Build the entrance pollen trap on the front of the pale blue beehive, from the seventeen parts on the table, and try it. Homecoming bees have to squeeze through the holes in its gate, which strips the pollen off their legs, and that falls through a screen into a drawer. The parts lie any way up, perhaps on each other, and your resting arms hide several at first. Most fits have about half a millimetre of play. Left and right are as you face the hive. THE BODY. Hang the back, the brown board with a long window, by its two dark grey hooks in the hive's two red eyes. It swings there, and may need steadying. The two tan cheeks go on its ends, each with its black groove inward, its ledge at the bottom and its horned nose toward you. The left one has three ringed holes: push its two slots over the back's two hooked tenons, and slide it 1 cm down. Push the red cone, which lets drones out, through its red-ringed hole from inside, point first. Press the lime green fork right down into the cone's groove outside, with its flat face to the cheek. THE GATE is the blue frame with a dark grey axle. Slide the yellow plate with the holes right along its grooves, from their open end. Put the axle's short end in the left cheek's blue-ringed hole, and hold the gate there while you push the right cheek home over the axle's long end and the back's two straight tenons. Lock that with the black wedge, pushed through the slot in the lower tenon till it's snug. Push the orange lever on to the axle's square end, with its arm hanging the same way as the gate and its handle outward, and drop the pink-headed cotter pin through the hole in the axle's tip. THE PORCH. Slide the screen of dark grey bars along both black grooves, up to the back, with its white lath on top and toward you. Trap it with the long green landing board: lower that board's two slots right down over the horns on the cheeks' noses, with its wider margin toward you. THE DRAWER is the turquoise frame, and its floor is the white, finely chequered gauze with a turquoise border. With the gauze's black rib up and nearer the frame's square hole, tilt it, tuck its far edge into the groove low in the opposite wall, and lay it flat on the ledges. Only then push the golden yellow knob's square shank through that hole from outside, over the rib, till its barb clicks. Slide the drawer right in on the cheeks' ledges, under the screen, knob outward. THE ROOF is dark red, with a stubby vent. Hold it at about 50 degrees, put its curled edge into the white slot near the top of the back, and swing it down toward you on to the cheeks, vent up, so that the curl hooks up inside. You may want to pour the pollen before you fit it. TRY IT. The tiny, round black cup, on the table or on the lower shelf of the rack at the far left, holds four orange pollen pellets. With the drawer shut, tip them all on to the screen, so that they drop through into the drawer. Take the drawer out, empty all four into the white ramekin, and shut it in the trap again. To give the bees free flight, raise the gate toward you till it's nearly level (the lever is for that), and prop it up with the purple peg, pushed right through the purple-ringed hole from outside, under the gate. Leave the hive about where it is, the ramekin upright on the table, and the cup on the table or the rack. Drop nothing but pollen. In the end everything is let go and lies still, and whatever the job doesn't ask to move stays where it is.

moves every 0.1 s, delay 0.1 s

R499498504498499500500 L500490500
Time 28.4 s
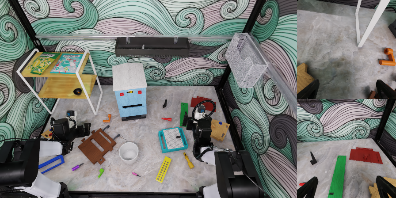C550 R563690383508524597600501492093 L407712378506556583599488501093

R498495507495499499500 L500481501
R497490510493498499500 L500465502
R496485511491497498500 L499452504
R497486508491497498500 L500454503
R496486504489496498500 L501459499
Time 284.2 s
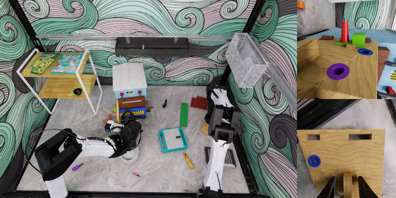C550 R596721382525594476444493417036 L474686380485519597498402519049

hold
hold
hold
R499501499499501500463
R499500500499501500463
R499500500499500500484
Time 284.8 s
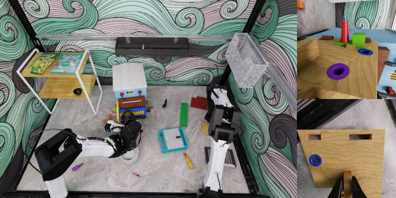C550 R596721382525594476444493417012 L474686380485519597498402519049

R499500500500500500489
R500500500500500500489
R500500500500501500489
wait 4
R500496500
R500491499
R499482499
R499474498
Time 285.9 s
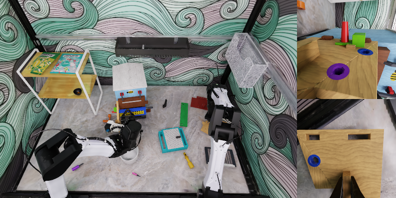C550 R597717382525594476444494417012 L474686380485519597498402519049

R499474497
R499478495
R498487493
R499492494
R499495496
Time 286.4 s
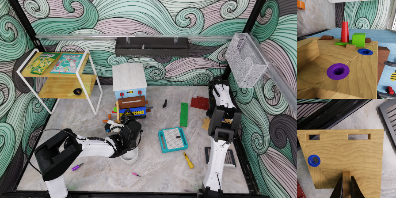C550 R597712382525594475444493418012 L474686380485519597498402519049

R499495498
R499496499
R500496499
R500496500
R500496500
R500496500
R500496501
R500497501
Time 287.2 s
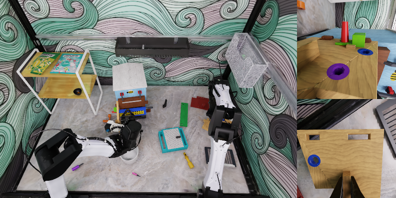C550 R596711381525594475444493418012 L474686380485519597498402519049

hold
hold
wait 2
R496500503503499502490
R492498506506499503490
R485496512513498506490
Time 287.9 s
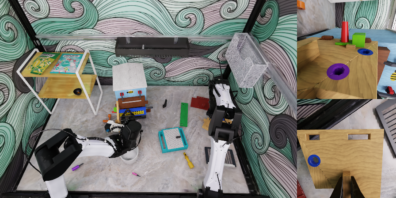C550 R596710382524594477444494418012 L474686380485519597497402519049

R481496517518497509490
R476495523522495511490
R473494529525494512490
R471494531526492513490
R469493532527491513490
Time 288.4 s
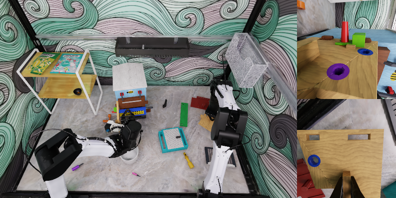C550 R589705384512599499445506417012 L474686380485519597497402519049

R469490532528489512490
R468487532529488512490
R467485533529487512490
R465485535529486512490
R463489539529485512490
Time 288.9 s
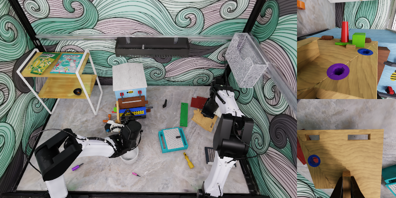C550 R578700388496597526451521416012 L474686380485519597497402519049

R460492541529484512490
R459492540529483512490
R459489539530482512490
R460483536530482511490
R460479535531481511490
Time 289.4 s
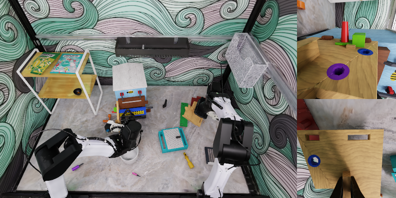C550 R564700395476585546460535415012 L474686380485519597497402519049

R460475531531481510490
R460474527531481510490
R459472522531480509490
R458469519532479509490
R458466515533478509490
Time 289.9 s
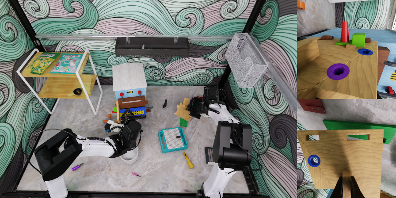C550 R552697397459571557468547418012 L474686380485519597497402519049

R457464511534477510490
R458463506535477509490
R458461501535476509490
R460463501536476508490
R462464503537476508490
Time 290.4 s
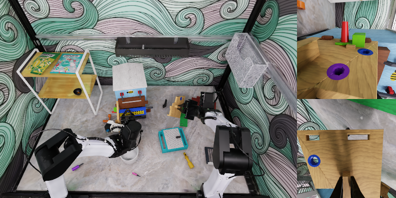C550 R540692395440551561477562425012 L474686380485519597497402519049

R465470506537476506490
R467476508537475506490
R469484507537475505490
R471495502535475504490
R472499495534476503490
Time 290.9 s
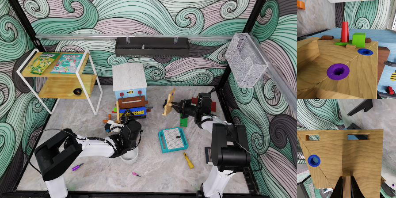C550 R530688396423529557486580441012 L474686380485519597497402519049

R473497490536475503490
R474496485537475502490
R476499480537475502490
R478502475536476501490
R479504472536477500490
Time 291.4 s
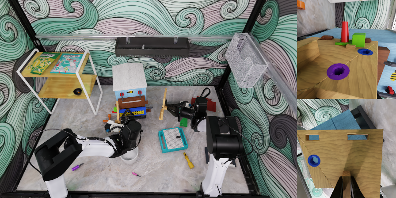C550 R523691392410510541494593464012 L474686380485519597497402519049

R484502476530482500490
R487503477528484499490
R489504478526485499490
R490507478524486499490
R491509480519489499490
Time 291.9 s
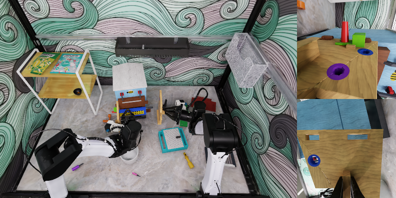C550 R520692387404502529497598482012 L474686380485519597497402519049

R491509482517490499490
R491508483516492499490
R491510484515492499490
R491512484514493499490
R490511486513494500490
